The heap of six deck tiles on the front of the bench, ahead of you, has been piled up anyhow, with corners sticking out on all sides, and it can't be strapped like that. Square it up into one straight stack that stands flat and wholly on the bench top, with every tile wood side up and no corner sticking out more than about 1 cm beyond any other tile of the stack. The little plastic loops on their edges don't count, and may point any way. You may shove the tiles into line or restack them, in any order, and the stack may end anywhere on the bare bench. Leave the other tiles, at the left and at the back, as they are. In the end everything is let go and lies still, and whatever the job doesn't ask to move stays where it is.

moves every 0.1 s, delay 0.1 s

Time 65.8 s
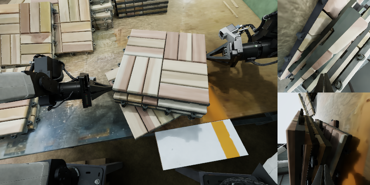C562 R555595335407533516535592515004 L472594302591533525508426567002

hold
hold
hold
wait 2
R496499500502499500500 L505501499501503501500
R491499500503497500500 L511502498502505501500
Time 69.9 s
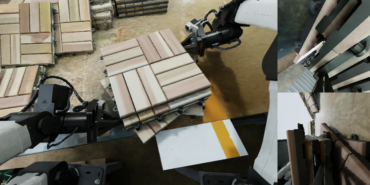C562 R529594346405531501531595507003 L483595273594533511519426564002

R470508488495493501500 L503497496498502497500
R470508488495493501500 L503497496497502497500
R470508488495493501500 L503497496498502497500
R470508488495493501500 L503497496498502497500
R466508491495492501500 L507497495495502498500
R461509493495492500500 L512496493493502499500
R456510496495492500500 L517495493491501501500
R454511495494492500500 L518495496491499502500
R458511495495492500500 L514496502493497502500
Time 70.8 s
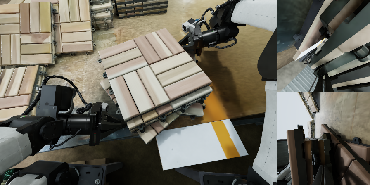C562 R525594348405532499532595507003 L487594269594535505522431569002

R460511494495492500500 L511497507493495502500
R462511493495493500500 L510497511495495502500
R463512492495493499500 L510496512497495503500
R464512491496493499500 L509496514499495503500
R464511491496493499500 L508496515501494503500
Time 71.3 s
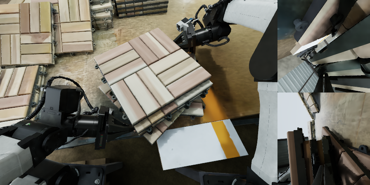C562 R520594349405532498532595506003 L491594267593537500522442579002

R464511491496493500500 L508496516501493503500
R463511490496492500500 L508496517502493502500
R466511490496493500500 L506496518504494502500
R468511488496493500500 L503496519507494501500
R471511487496493500500 L502496519508495501500
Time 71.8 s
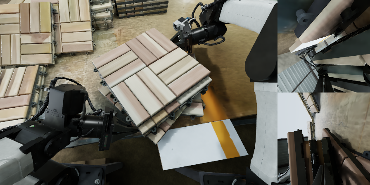C562 R518594350405532497532594506003 L494594266592538499522449583002

R471511487496493500500 L501496519509495501500
R471511487496493500500 L501496519509496501500
R472511487496493500500 L501496519510496501500
R472511487496493500500 L501496518510496501500
R471511487496493500500 L501496519510496501500
R484507493497496500500 L498497510506497501500
R498503500499498500500 L495498501503499500500
R507499505500500500500 L492499495500500500500
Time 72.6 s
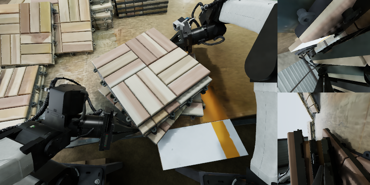C562 R518594350405532497532595505003 L494593266592538500521449583002

R514498509 L485500489
R520498514 L479501485
R524493507499504498500 L473497496495500504500
R528492495493509495500 L470492507493501506500
R524493488490509494500 L475488512494502505500
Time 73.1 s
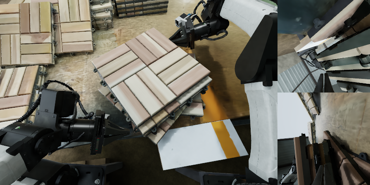C562 R523595351405532496532594496003 L485593268590543504520451585002

R523480492495511491500 L475490511493502506500
R524471495499513489500 L474491508492501507500
R527475490496516487500 L473491515491498510500
R530482491494518486500 L473493517490497511500
R531490492493519486500 L475495516489496512500
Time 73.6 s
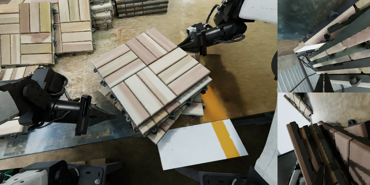C562 R530590342409540503538588472003 L476590278586551504521458588002

R530496491491519486500 L476496517487495512500
R530498489491519485500 L477496518487494512500
R530497489491519485500 L477497519486493511500
R530496488491519485500 L476498519486492511500
R530497488491520485500 L475498519485491511500
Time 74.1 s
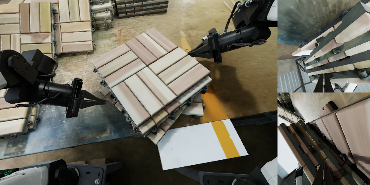C562 R539591333416553511539573445003 L468588288579562506519466592002

R531498486490520485500 L474499519485490512500
R531500485489520485500 L474499519485490512500
R531500486489520485500 L472501518485490512500
R531501484489520484500 L471502518485490511500
R531502483488520484500 L469504517485489511500
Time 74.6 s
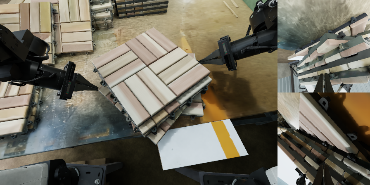C562 R547592323427566515533554423003 L460587299569572509514475596002

R531502482488520485500 L469506517485489512500
R530502481487520485500 L470507516485490512520
R529503477485520485500 L470508517485490512520
R526503476484520485510 L472509517485490512529
R525503475483520485510 L474510517486489512520
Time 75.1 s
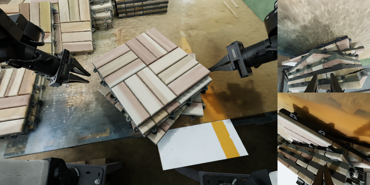C562 R555593315439578516520534408007 L451588310558581509506484599031

R521504476483521485524 L480510516486489512529
R519504476482521485520 L485511516486490512520
R513504478482521486510 L493512515486490513509
R508503482484520486500 L500512512487491513500
R505503486488516488500 L500511506489492511500
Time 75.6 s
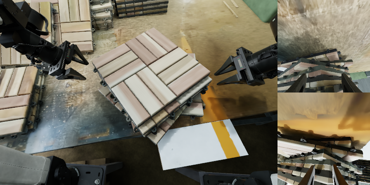C562 R559595307451587509500511401031 L449590318547588507497494600060

R502501491491513489500 L499509504491493509500
R502500495493511490500 L498508503493494508500
R501500497494509490500 L500508503494495508500
R501499498496508490500 L501508503495495507500
R502499500497508491500 L500507504496496507500
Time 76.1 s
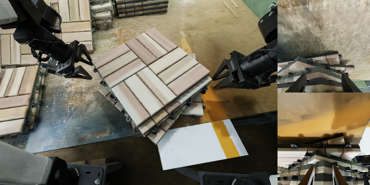C562 R555596304457590504490499401031 L453591318542591504493499600060

R503498501497508491500 L499507504496496507500
R503498501498507491500 L499507504496496507500
R505497502499505492500 L497507504496496506500
R507497503501503492500 L494506504497497505500
R509497503502502493500 L492506504497497504500
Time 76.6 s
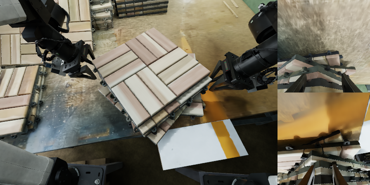C562 R553597303459591501483494402031 L456592319539592503490501600060

R509496504502502493500 L492505503498498504500
R509496504502501493500 L492505503498498504500
R509496504503501493500 L492506503497499504500
R508496504503500494500 L493505503498499503500
R505495504503500496500 L494503501498499502500
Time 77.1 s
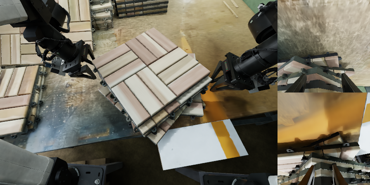C562 R555597303463593501482494402031 L455593320537593503489501599060

R503495504503500498500 L497501498
R501496503 L499499498
R500499502 L500499498
R500500501 L500499498
L500500497
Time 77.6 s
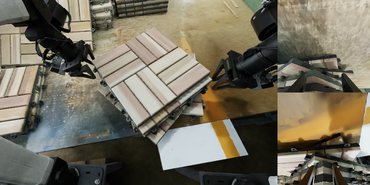C562 R556596304465594503482496402031 L454593320535593503489501599060

L500500496
L500500496
L500500497
L500500498
hold
hold
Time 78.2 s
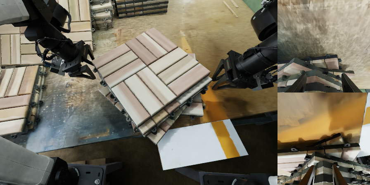C562 R556596304465594503482496402031 L454593320536593502489502599060

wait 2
R493500502501498500495 L506500499500502500494
R487500503502495500494 L513500498500504500494
R483500504503494500492 L517500498500506500493
R483500505503494501495 L519500497500506499500
R488502505503496502500 L517501497500505498500
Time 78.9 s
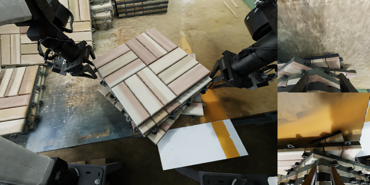C562 R553596304466594503486498401023 L457593319536593500493503600051

R488503504502498504500 L514501497499503496500
R487502503501498505500 L514501496499502494500
R485501502501498506500 L518500495498503493500
R482500502501497508500 L523498493497503490500
R479499502502497509500 L526497491497504489500
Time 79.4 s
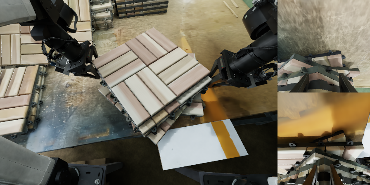C562 R552596305466594504487499401022 L458593319536593500494503600051

R477498503502497510500 L530495490497504487500
R476498503502496511500 L533494489496504486500
R474497503502496512500 L535493489496505484500
R473496503502496513500 L538492488496505483500
R473496503502496513500 L538491488497509483495
R473496503502496513500 L539491488499513483495
R473496503502496513500 L540490489500518483489
R473496503502496513500 L540490489501522483492
R473496503502496513500 L541490490501527483489
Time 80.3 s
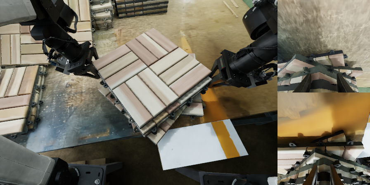C562 R552596305466594504487499401022 L458593318537593497500503600041

R473496503502496513500 L543491488502532483492
R473496503502496513493 L543491487501527482484
R473496504503496513493 L544491486500521482486
R473496504503496513493 L544491485499517482488
R473496503502496513490 L544491485499515482489
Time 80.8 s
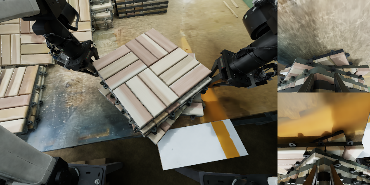C562 R552596305466594504487499401022 L458593319535593493515501599034

R473496502502496513490 L545491484498515482489
R473496502502496513504 L545491484498514482490
R473496503502496513500 L545491484498514482490
R473496503502496513490 L545491484498514482490
R473496503502496513490 L545491484498514482490
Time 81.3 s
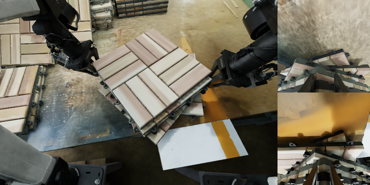C562 R552596305466594504487499401022 L458593319535593493516501599034

R473496503502496513504 L545491484498514482490
R473496503502496513500 L545491484498514482490
R473496503502496513490 L545491484498514482490
R473496503502496513490 L545491484498514482490
R473496503502496513504 L536493482497513486490
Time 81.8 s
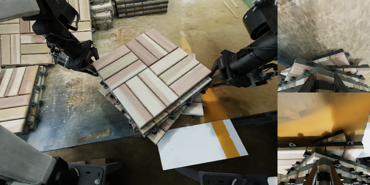C562 R552596305466594504487499401022 L458593319535593493516501599034

R473496503502496513500 L528496480496513490490
R473496503502496513490 L528496480496513490490
R473496503502496513490 L522498478495512493490
R473496503502496513504 L518499477494511495490
R473496503502496513500 L515500476494511497490
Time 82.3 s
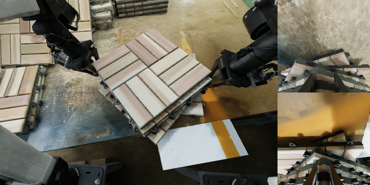C562 R552596305466594504487499401022 L458593319535593493517501599034

R473496503502496513500 L512501475493511498490
R473496504503496513490 L512501475493510498490
R473496503503496513490 L513502472493510498490
R473496503502496513504 L514502470492510499490
R473496502502496513500 L515502467492510499490
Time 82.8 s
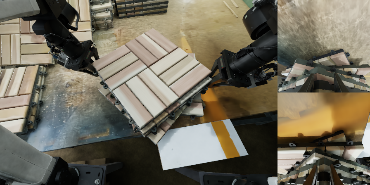C562 R552596305466594504487499401022 L458593319535593493517501599034

R473496502502496513500 L516502465492510499490
R473496503502496513500 L516502465492510499490
R473496503502496513490 L516502466492510498490
R473496503502496513490 L516502467491510498490
R473496503502496513504 L517502468491510497490
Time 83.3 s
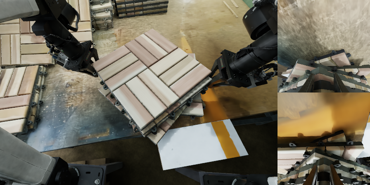C562 R552596305466594504487499401022 L457593318533594493518501598033

R473496503502496513500 L517502468491510497490
R473496503502496513500 L517502468491510497490
R473496503502496513500 L517502468491510497490
R473496503502496513500 L517502468491510497490
R473496503502496513490 L524497471494510493490
R473496503502496513490 L532491474496511490490
R473496503502496513504 L539486477498511486490
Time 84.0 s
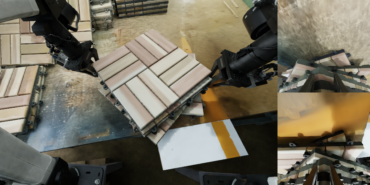C562 R552596305466594504487499401022 L457593318533594493518501598033

R473496503502496513500 L547481480500511482490
R473496503502496513500 L546481479500511482490
R473496503502496513500 L546482479500511482490
R473496504503496513500 L546482479500511482490
R473496504503496513490 L546482479500511482490
R473496503502496513504 L546482479500511482490
R473496502502496513500 L546482480500511482490
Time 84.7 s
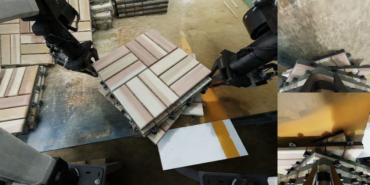C562 R552596305466594504487499401022 L457593318533594493518501598033

R473496502502496513500 L546482479500511482490
R473496503502496513500 L546482479500511482490
R476499500501497516517 L546482480500511482490
R478503498500497520517 L546482480500511482490
R482506496499498523511 L545482480500511482490
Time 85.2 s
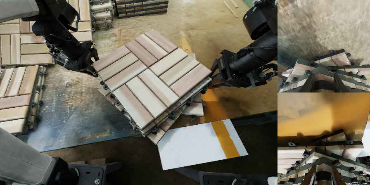C562 R551595305461592505487500401038 L459593318534594493519501598033

R489511493498498521500 L541482481500510483490
R490511493497498517500 L541482481500510483490
R490511493497497512500 L541482481500510483490
R490511493496497509500 L541482481500510483490
R491511494496498507500 L541482481500510483490
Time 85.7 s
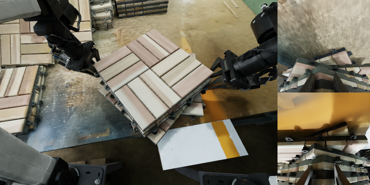C562 R550595305449586507487500401038 L459593318534594493519501598032

R491511494496498506500 L541482481500510483490
R489510495496498502500 L541482481500510483490
R487509496496497498500 L541482481500510483490
R487509497496497495500 L541482481500510483490
R485508499496497492500 L541482481500510483490
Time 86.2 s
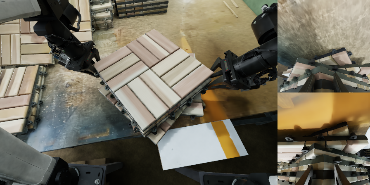C562 R550595305450586507487500401038 L459593318534594493519501598032

R483507500496497489500 L541482481500510483490
R482506501497497490500 L541482482500510483490
R482506501498497494493 L541482482500509483490
R481506500498497499493 L541482482500510483490
R481506499499496501494 L541482482500509483490
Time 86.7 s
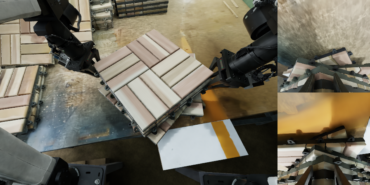C562 R550595305461592504486498401036 L459593318534594493520501598032

R479505501499495502500 L540482482500509483490
R481505501500496502500 L540482482500509483490
R481505501500495502500 L540482482500509483490
R481505501500495502506 L540482482500509483490
R481505501500495502500 L540482482500509483490
R481505501500495502500 L540482482500509483490
R481505501500495503500 L540482482500509483490
R481505501500495503500 L540482482500509483490
R481505501500495503500 L540482482500509483490
R481505501500495503500 L540482482500509483490
R481505501500495503500 L540482482500509483490
R482502501500496507500 L537483476497510485490
R483500500501497510500 L535484472495510486490
R484498501501497513500 L533485469494510487490
R484499501501497513500 L533485468494510487490
